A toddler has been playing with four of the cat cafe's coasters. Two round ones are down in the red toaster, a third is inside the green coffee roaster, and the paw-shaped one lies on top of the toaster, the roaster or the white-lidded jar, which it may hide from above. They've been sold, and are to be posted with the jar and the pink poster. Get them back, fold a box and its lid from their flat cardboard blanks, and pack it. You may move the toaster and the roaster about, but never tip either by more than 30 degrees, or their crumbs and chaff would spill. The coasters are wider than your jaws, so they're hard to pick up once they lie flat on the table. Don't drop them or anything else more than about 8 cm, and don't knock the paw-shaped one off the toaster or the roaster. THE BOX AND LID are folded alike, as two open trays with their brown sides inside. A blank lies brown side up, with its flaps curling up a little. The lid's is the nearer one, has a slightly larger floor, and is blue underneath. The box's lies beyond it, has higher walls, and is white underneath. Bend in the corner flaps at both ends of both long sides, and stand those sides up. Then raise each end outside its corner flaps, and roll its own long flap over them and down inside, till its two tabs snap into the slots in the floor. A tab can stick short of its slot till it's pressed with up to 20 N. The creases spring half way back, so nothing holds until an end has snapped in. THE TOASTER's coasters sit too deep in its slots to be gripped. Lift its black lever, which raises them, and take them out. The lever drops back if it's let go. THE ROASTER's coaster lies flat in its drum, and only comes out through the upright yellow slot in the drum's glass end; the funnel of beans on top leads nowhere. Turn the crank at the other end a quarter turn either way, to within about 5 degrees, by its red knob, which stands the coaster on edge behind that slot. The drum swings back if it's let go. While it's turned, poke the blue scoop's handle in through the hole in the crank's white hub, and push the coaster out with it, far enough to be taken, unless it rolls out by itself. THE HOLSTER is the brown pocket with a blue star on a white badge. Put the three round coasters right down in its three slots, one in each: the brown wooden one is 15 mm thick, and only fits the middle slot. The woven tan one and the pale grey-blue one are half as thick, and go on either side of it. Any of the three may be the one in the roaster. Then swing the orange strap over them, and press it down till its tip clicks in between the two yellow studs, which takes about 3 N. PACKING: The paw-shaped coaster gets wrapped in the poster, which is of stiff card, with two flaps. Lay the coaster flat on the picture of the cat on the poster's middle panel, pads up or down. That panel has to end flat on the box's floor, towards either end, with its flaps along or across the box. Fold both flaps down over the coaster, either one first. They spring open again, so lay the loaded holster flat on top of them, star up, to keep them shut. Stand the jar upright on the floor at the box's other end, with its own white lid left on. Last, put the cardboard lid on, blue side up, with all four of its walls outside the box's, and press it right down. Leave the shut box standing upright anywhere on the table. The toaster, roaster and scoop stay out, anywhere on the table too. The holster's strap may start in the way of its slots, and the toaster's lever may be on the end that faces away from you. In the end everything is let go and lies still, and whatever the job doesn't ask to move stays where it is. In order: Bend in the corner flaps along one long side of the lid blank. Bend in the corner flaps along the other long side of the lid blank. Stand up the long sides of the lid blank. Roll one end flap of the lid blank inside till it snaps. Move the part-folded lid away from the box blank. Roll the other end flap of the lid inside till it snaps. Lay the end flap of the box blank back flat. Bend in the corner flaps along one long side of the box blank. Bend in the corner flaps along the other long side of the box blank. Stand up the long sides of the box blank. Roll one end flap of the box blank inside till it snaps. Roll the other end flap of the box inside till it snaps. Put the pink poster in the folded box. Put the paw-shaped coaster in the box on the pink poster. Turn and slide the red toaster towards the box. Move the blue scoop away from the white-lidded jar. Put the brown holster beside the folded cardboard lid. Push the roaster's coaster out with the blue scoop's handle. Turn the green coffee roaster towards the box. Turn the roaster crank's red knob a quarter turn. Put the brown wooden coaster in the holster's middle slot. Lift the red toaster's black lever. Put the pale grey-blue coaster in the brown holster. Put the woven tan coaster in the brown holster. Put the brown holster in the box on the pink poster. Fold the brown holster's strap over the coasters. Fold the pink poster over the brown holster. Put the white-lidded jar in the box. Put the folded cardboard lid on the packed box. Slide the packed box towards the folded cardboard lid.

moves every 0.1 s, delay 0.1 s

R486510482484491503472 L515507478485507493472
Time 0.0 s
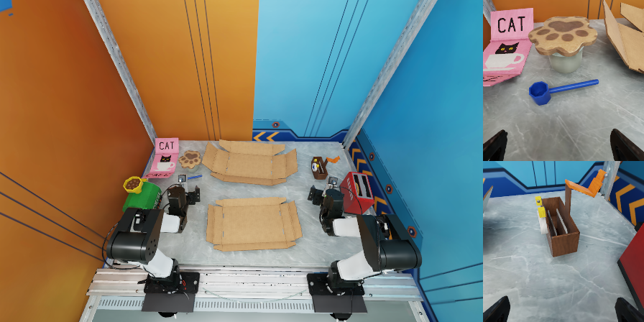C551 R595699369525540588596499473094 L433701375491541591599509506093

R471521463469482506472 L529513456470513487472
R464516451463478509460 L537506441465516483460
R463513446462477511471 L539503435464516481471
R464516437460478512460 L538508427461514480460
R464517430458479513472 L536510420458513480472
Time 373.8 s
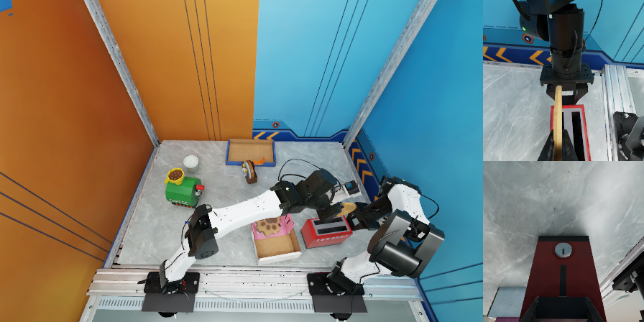C551 R604693321463593495512500401036 L582650321586551509509501400006

R500521500 L462477558493465505495
R500530500 L451475575493455504496
R502534502 L448478581494452502496
R503525503500499500525 L446499575494453504496
R503516502500499500525 L446508567494455505496
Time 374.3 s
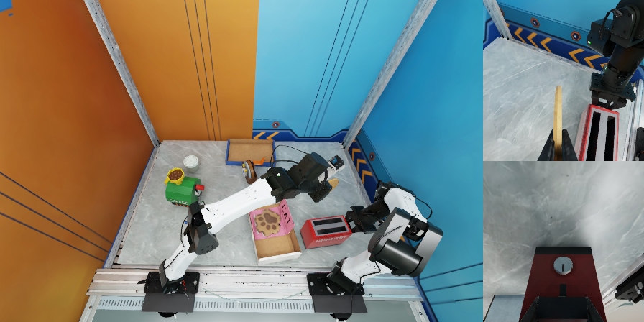C551 R604700320463593495512500401037 L571644341575556536545497411006

R506491500500499500522 L445505564496455503496
R510471498500498499500 L443503564498455502496
R514460501503498498500 L439500562500455501496
R516456503506498496500 L436497561502455501496
R512458501509498494500 L433501557504455500496
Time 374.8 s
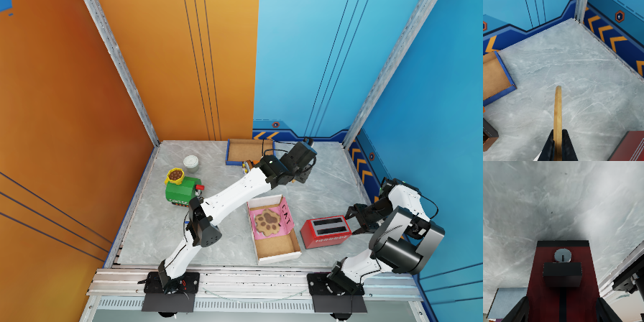C551 R606693321461592495511500401059 L554647364546561564583497444006

R509459501511498493500 L431505555505455500496
R508459502512498492500 L430497552509455497496
R509459503513498492500 L432484552514455493496
R513466505512498491500 L434484548517457493496
R516472507511499490500 L434487544518459493496
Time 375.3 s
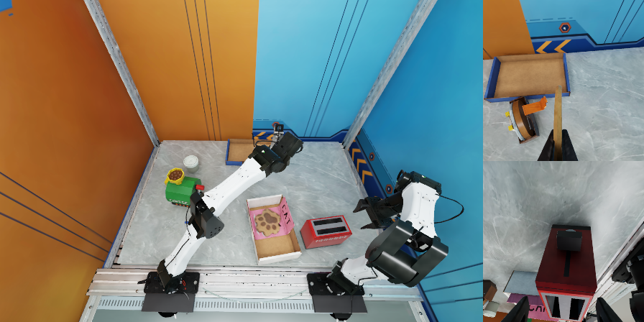C551 R608677321467594507511511401059 L532648385510556582599498490006

R514484507508498492500 L437508536512464500496
R511491506505498493500 L441525529505469506496
R509496505504498494500 L464509518505480502496
R509497506504499494500 L485497509505489499496
R510497506504499494500 L496484502507495497496
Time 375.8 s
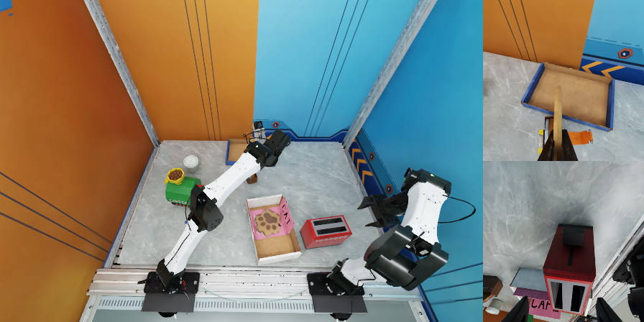C551 R609672321470595511512515402059 L515655399480550585597499523006

R510497506504499494500 L496476500507496496496
R510497506504499494500 L495502498503497500496
R510497506504499494500 L495525495499498502496
R510497507504499494500 L494522495499498502496
R509497506504499494500 L497500498503498498496
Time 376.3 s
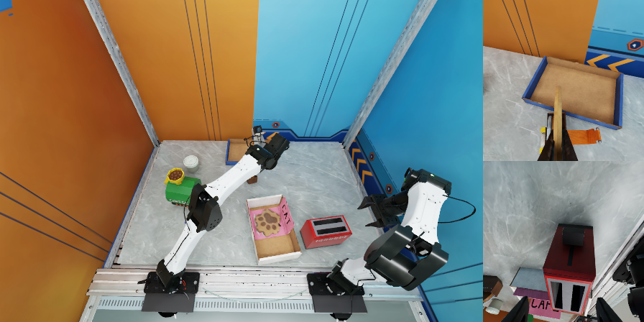C551 R609672321470595511512515402059 L514664399478552582597504524006

R508498505503499495500 L500475501507498494496
R507499504503499496500 L499472500507498494496
R507499504502499496500 L498473498506498495496
R507499503502499496500 L497473498506498495496
R507499503502499496500 L497474498506497496496
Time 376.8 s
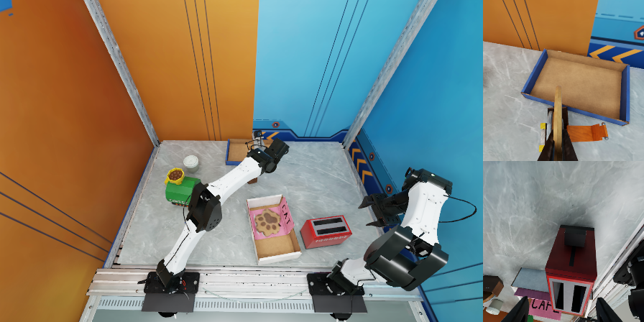C551 R610672321471595512512516402059 L514667399478553582597504524006

R507499503502499496500 L497474498506497496496
R507499503502499496500 L497474498505497496496
R507500503502499496500 L496474498505498496496
R507499503502500496500 L497474498505498496496
R507499503502500496500 L496477497505498497496
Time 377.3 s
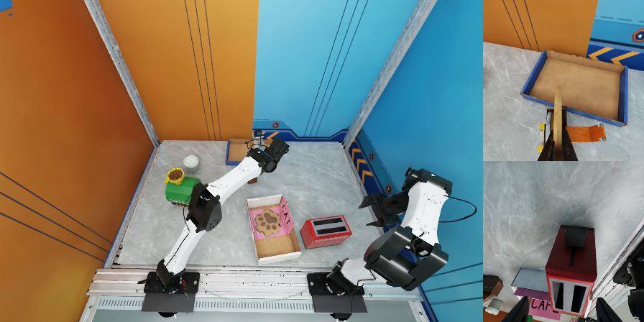C551 R610672321471595512513517402059 L514666399478552582597503524006

R507499503502500496500 L496477498505498497496
R507500503502500496500 L496477498505498497496
R507500503502500496500 L496477497505498497496
R507500503502500496500 L496477497505498497496
R507500503502500497500 L496477497505498497496
R506500503502500497500 L496477497505498497496
R505500503502500497500 L496476497505498497496
R504499503501499497500 L496478497505498497496
R504500503 L496481498504498498496
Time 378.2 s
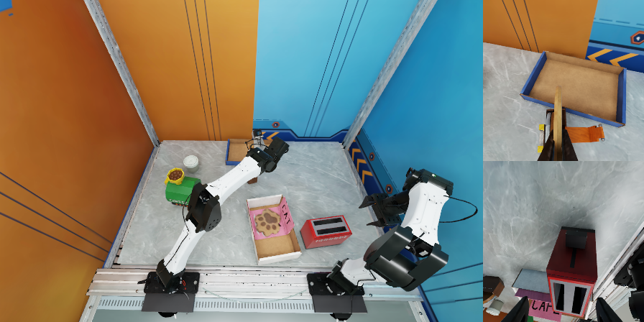C551 R610672322472595513513517402059 L514665399479552583597502524006

R504500502 L496484498504498498496
R504500502 L497485498503498499496
R504500502 L497485498503498499496
R504500503 L497484498503498499496
R504500503 L497484498503498499496
R504500502 L496484498503498499496
R503500502 L497484498504498498496
R503500502 L497484498504498498496
R503500502 L497484498504498498496
R503500502 L497484498503498499496
R503500502 L496484498503498499496
R503500502 L496485498503498499496
R503500502 L496485499503498499496
R502500502 L496485499503498499496
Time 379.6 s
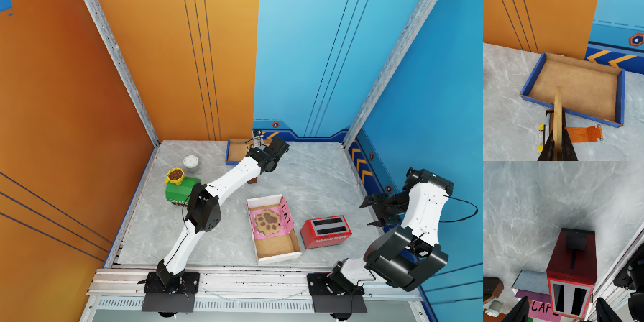C551 R611672322473595513513517402059 L514665399479552583597501524006

R501500502 L496485498503498499496
L496485498503498499496
L496485499503498499496
L496484499503498499496
L496484498503498499496
L496485498503498499496
L496485499503498499496
L496485499503498499496
L497489500503497499496
L497492501503497499496
L498499501504497499496
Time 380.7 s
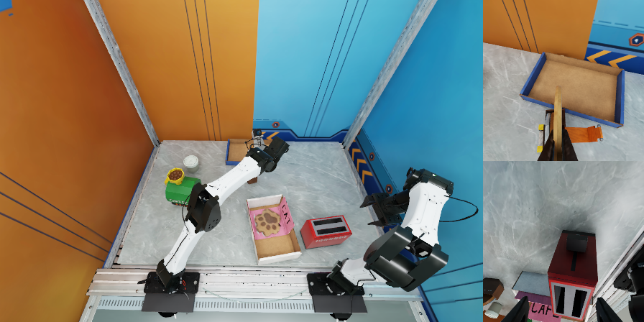C551 R612672322474595514513518403059 L514665399479552583597501524006

L498505501505497500496
L499510500506497501496
L500507501507497500496
L502499502509497499496
L502492503510497499496
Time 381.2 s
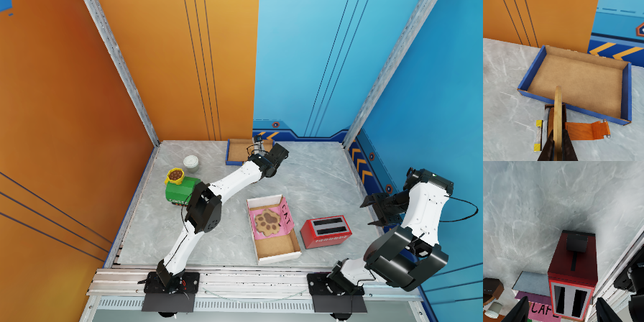C551 R612672322474595514513518403059 L515673398478551583597503525006

L501492502511497499496
L500495501512498500496
L499494501510498500496
L500493502510498500496
L500490503510498500496
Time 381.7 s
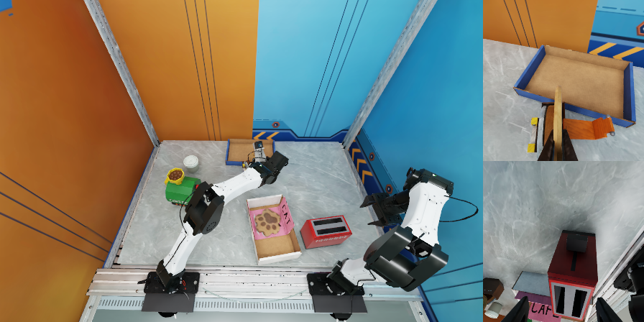C551 R612672322474595514513518403059 L515678398477545586597501525006

L499493502509498500496
L500492501508499500496
L500492501508499500496
L501491501508499500496
L500491500508498500496
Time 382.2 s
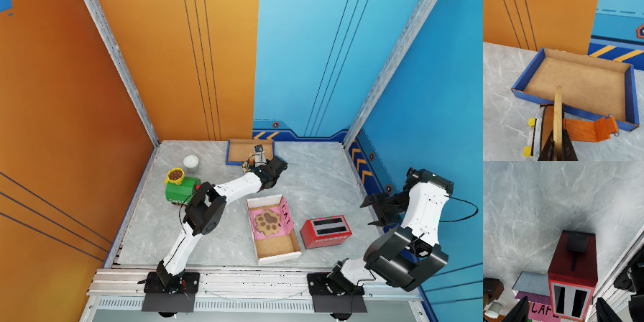C551 R612672322474595514513518403059 L515681398476540589597501525006

L500490501507498500496
L500489500506498500496
L500488501505499500496
L500488501504499500496
L500488500503499500496
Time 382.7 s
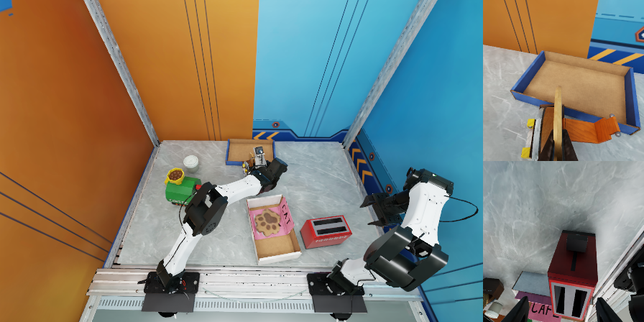C551 R612672322474595514513518403059 L515682398476536590597500526006

L499488500503499500496
L499488500503499500496
L499488500503499500496
L499488500503499499496
L499488500503499499496
L500489500503499499496
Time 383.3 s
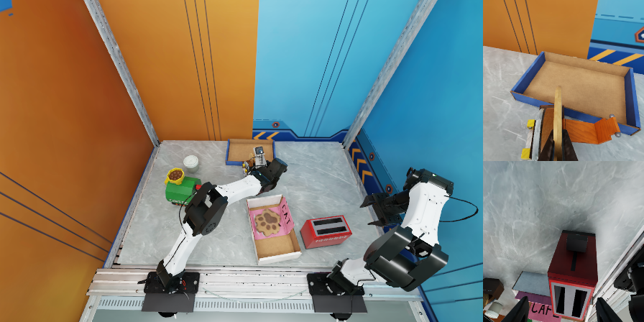C551 R612672322474595514513518403059 L515682398476536590597500526006

L500490500
L500491500
L500491500
L500491500
L500492500
L500493500
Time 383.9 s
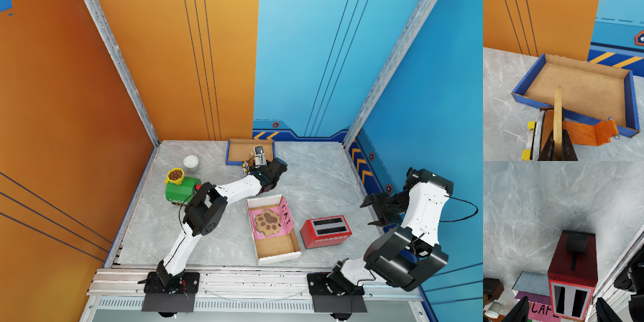C551 R612672322474595514513518403059 L515681398475535591596500526006

L500494500
L500495500
L500497500
hold
hold
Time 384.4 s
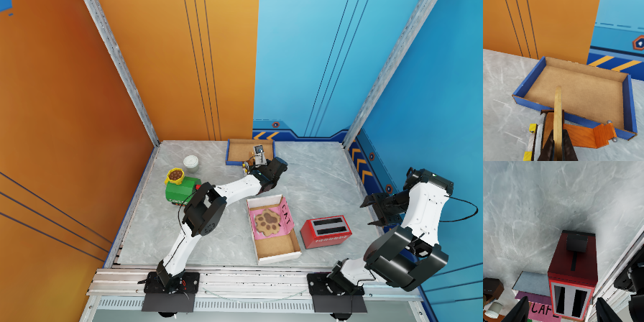C551 R612672322474596514513518403059 L515679398475533591596499527006

hold
L500507500
L500514499500499500496
L500514499
L500518499
L500521500
L500524500
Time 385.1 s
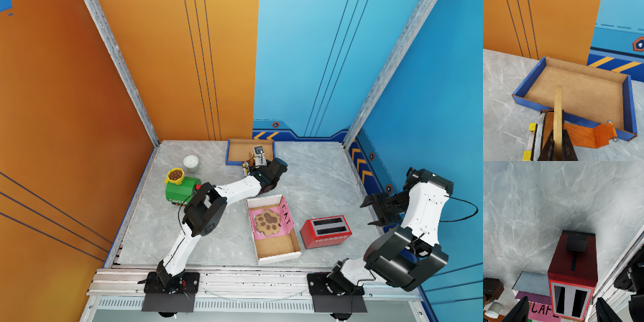C551 R612672322474596514513518403059 L515680398475532591596498527006

L500523500
L500524500497500502496
L500526500497500502496
L500529500497500502496
L500531500497500502496
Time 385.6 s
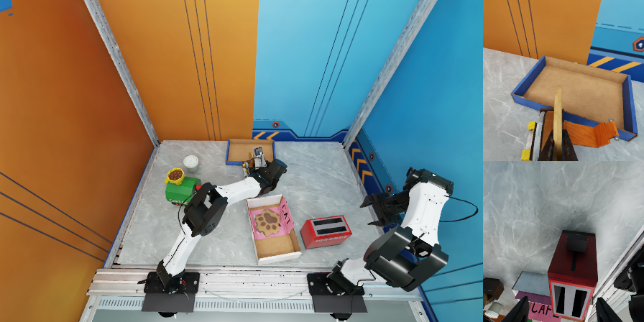C551 R612672322474596514513518403059 L515681398475531592596496527006

L500531500496500502496
L499529501496500503496
L500529501496500503496
L500528501496500503496
L499528501496500503496
L499528501496500503496
L499528501496500503496
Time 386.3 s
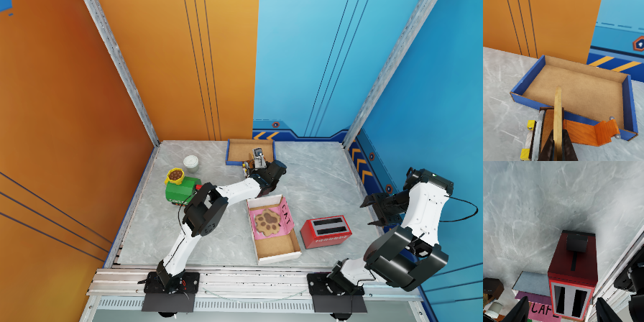C551 R612672322474596514513518403059 L515682397475531592596496527006

L500528501496500503496
L500528501496500503496
L500527501496500503496
L499523500496500502496
L499521500497500502496
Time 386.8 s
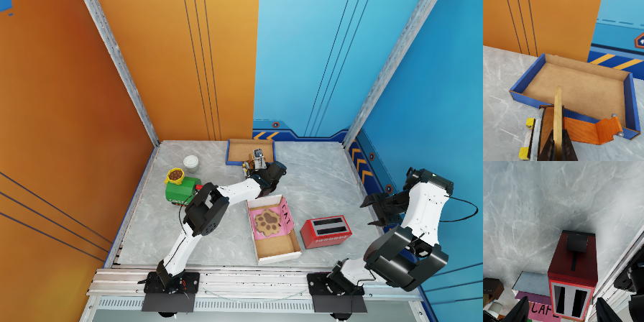C551 R612672322474596514513518403059 L515684398475531592596497527006

L499521500497500502496
L499520500497500502496
L500519500497500502496
L499519500496500502496
L499519500496500502496
L500519500496500502496
L500519500496500503496
L500519500496500503496
L500519500496500503496
L500519500496500503496
L500519500496500503496
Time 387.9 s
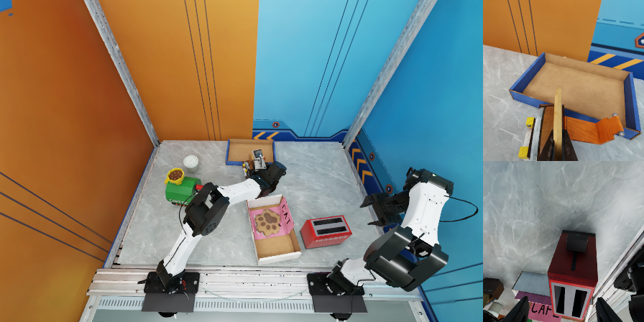C551 R612672322474596514513518403059 L515684397475531592596496527006

L499517500497500502496
L500510501
L500503501
hold
hold
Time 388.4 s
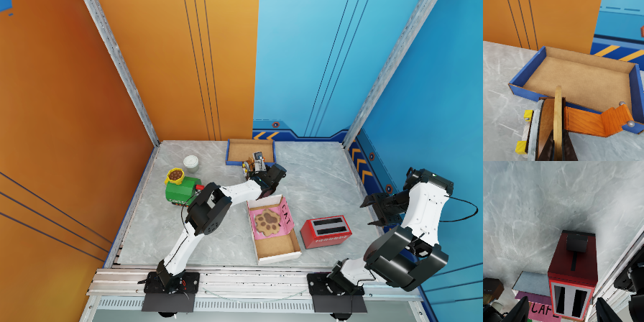C551 R612672322474596514513518403059 L515689397474533591596499528006

L500500501499500500514
L500500501499500500511
L500500501500500500508
hold
hold
hold
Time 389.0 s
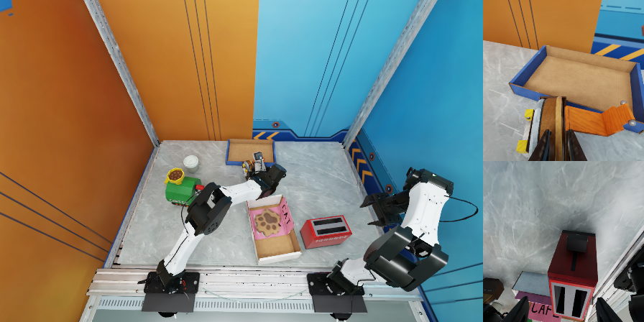C551 R612672322474596514513518403059 L515689397474533591596500528016

L502479490501499499500
L505460478503497499500
L509451471501499499500
L511444468500501497500
R493492525505487489500 L505443478500506493506
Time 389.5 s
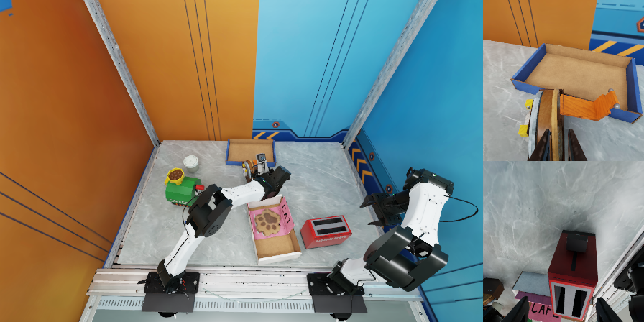C551 R612672322474596514513518403059 L518686392475535590596501527016

R485485551510474477500 L497447489499509490506
R470491566513465474508 L489457499499520486527
R465502566513466475508 L484466505499531483523
R463516560513470478508 L478473504504538485532
R462521560515472479500 L481469502512542485521
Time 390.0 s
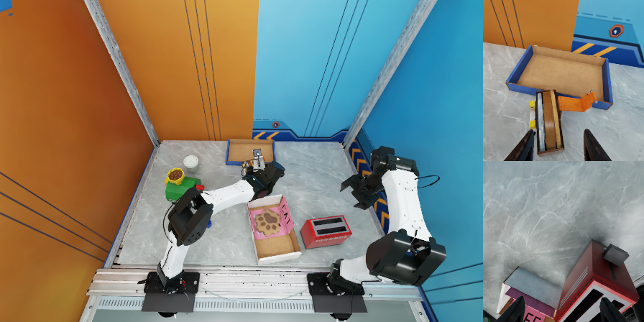C551 R598669341490598518556520420067 L514675387496542591599491509049

R458523557517473480505 L486465491520544488516
R455521557518474481500 L490461483527546491506
R451519555520474483500 L490455474535545494500
R448517554521475484500 L487449467541544497500
R445516550522475485500 L480465466537536500500
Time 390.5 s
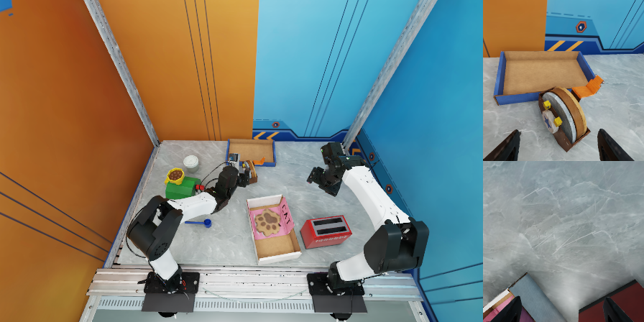C551 R576678359501595532586515452073 L499677383539531587592483465070

R442514549523476487500 L474481467533530503500
R439512545523476489500 L485482475525521503500
R436509542524477490500 L499476482520515501500
R434508537525478492500 L510468490517511499500
R431507533525478493500 L509473491513508498500
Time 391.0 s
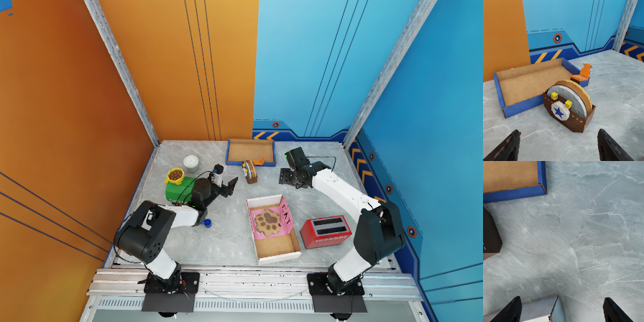C551 R550685373498586552599509488073 L488678376559514580581495441070

R431509528525479495500 L506480492509506499500
R430511526525480497500 L504484493507504499500
R438519518522482498500 L503486494507504499500
R445524513519484499500 L503485494507503499500
R466517509513490500500 L503486494506503499500
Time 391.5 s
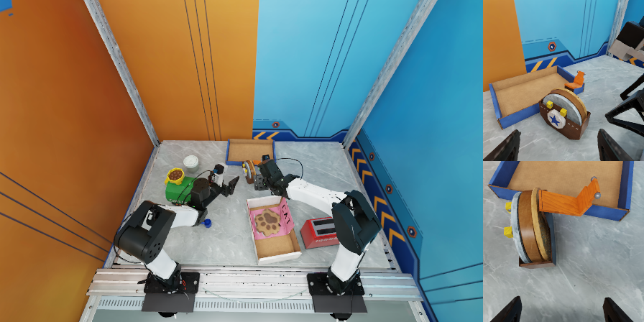C551 R522693379486573567598502519073 L489676376561510578579497439070

R481507508508495501500 L502487494506503499500
R493496510507498502500 L502487494506503499500
R497494509506500502500 L502488494506503499500
R499495508505500502500 L502488494505503499500
R500497507504500501500 L502488494505503500500
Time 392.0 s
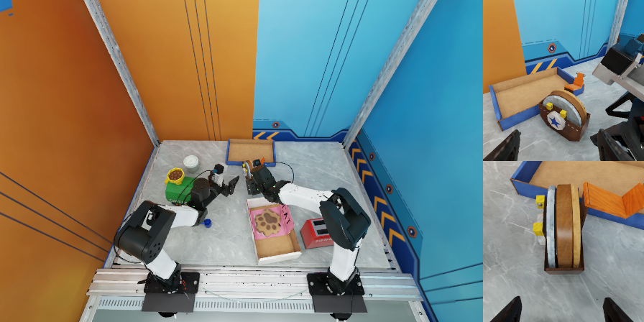C551 R515697379481570569596500527073 L490675376561510578579498438070

R501498507504500501500 L502488494505503500500
R500498506504500501500 L502489494505503500500
R500498506504500501500 L502489494505503499500
R500498506503501501500 L502489494505503499500
R501499506503501501500 L502489494505503499500
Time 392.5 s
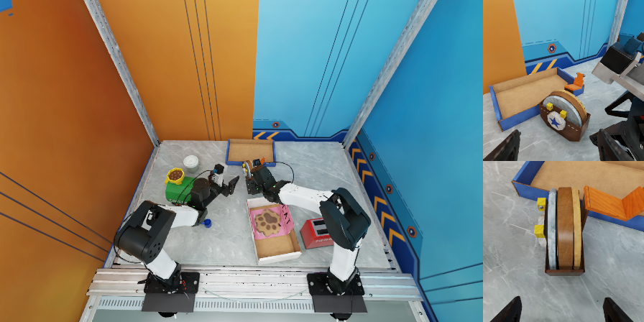C551 R515697379480569570596500527073 L490675376562509578579498438070

R501499506503501501500 L502489494505503499500
R501499506503501501500 L502488494505503499500
R501499506503501501500 L502490494505502500500
R501499506503501501500 L501491496504502500500
R501499505 L500491496503501500500
R501501503 L500491496503501499500
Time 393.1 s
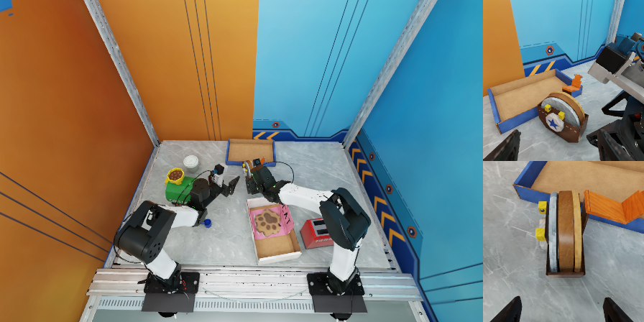C551 R515696380480568571596501527073 L490675375563508577578499437070

R501502501 L500491497503501499500
R502504500 L500491497503501499500
R502504500 L500491497503501499500
R502504500 L500492497
R502505499 L500492497
R502504499 L500492497
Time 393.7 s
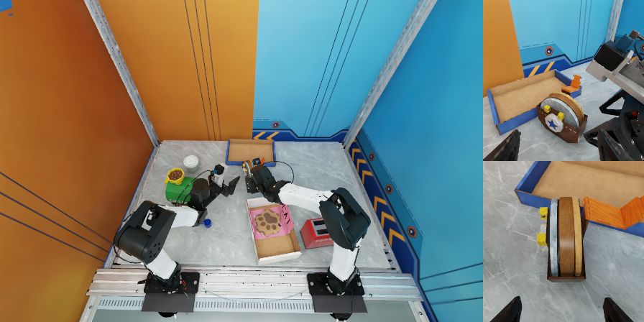C551 R514696381479567572596501527073 L490675375563508577577499437070

R502504499 L500493497
R503504499 L500493497
R503504500 L500493497
R503504499 L500493497
R502504499 L500493497
R502504499 L500493497
R502504499 L500494498
R502504499 L500496499
R502504499
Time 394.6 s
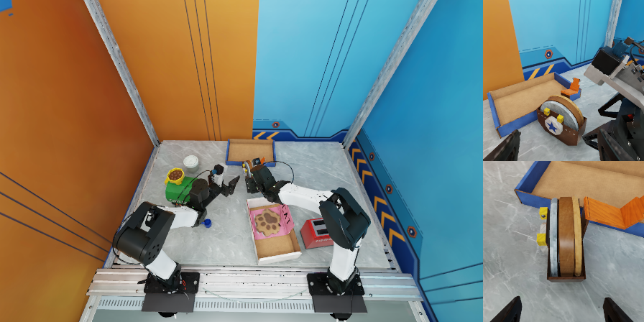C551 R514696381479567572596501527073 L490673374564506577577499436070

R502504499
R502503499
R501502500
hold
hold
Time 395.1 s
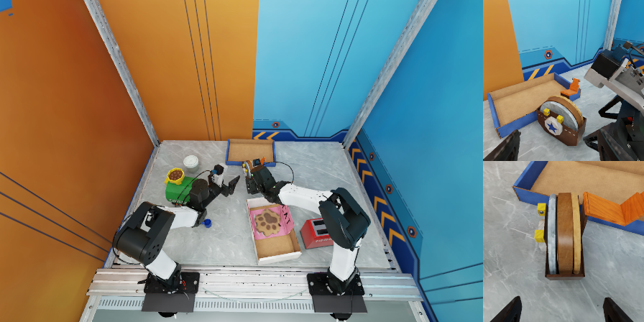C551 R515697380480567571596500527073 L490673374564506577577500436070

hold
R499508507
R498514513500499500500
R498514513
R497509515
R492500516502498503500
R489497517503498504500
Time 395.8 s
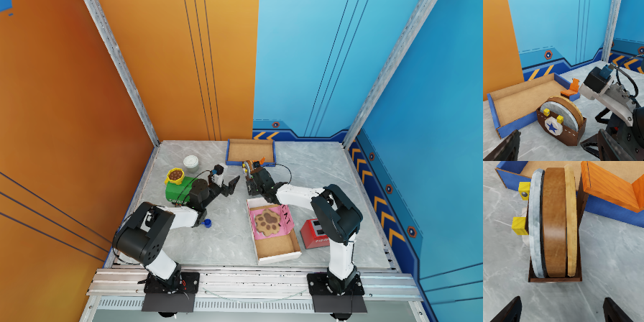C551 R516705383483569570596497526073 L490673374564505577577500436070

R489494515503498504500
R490493513502499504500
R490493512502499504500
R490493513502499504500
R491495513502499503500
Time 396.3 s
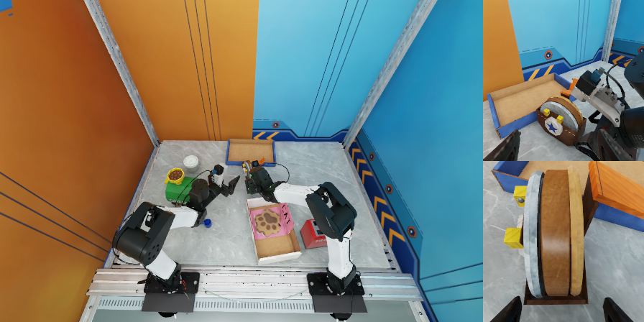C551 R515707386482568571596498527073 L490673374564505577577500436070

R492497513501499503500
R492496512501498503500
R493493509501498503500
R493491507502498503500
R493490506502499503500
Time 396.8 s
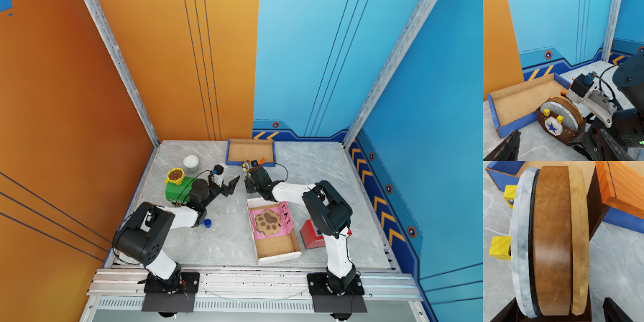C551 R514709388482569570596497527073 L490673374564505577577500436070

R493490506502499504500
R493490505501499503500
R494491505501499503500
R494491505501499503500
R494491505501499503500
R494491505501499503500
R494491505501499503500
R494491505501499503500
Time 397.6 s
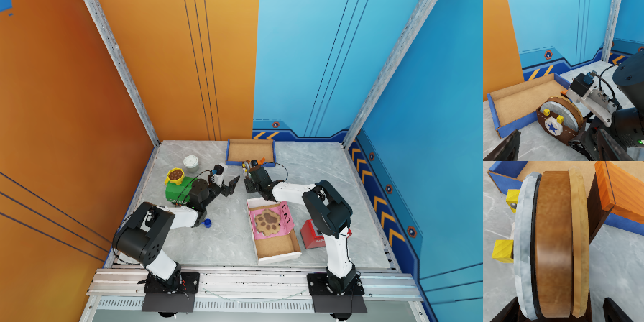C551 R514709389482568571596498527073 L490673374564505577577500436070

R495492504
R497496502
hold
hold
R500500500500500501460
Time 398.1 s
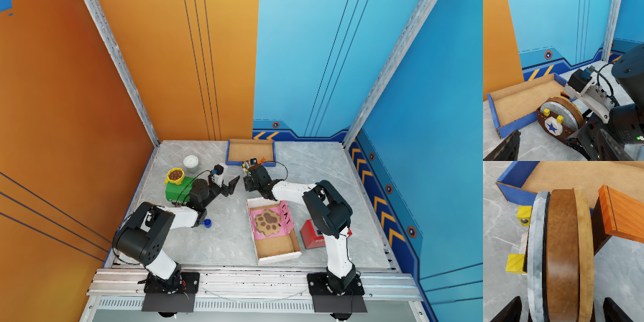C551 R513707390480567572596499528073 L490673374564505577577500436070

R500500500500500500460
R500500500500500500460
R500500500500500500460
R500500500500500500460
R500499500500500500460
